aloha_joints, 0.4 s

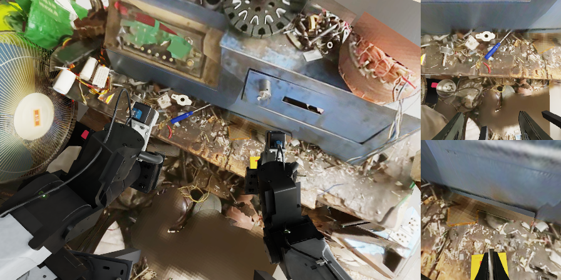R joints 25 81 19 21 12 11, 309 -125 43, 76 12 -64, 15 -99 -1, 6. L joints -29 62 42 -36 -9 -13, 259 117 138, 57 -13 -81, -23 -97 0, 63. Camera 135 -30 708, 28 5 -96, 16 -99 0
[-0.506, 1.075, 0.737, -0.627, -0.163, -0.228, 0.68, 0.433, 1.408, 0.325, 0.366, 0.207, 0.193, 0.07]

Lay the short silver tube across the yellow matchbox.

[-0.506, 1.075, 0.737, -0.628, -0.163, -0.228, 0.69, 0.431, 1.419, 0.311, 0.370, 0.202, 0.189, 0.04]
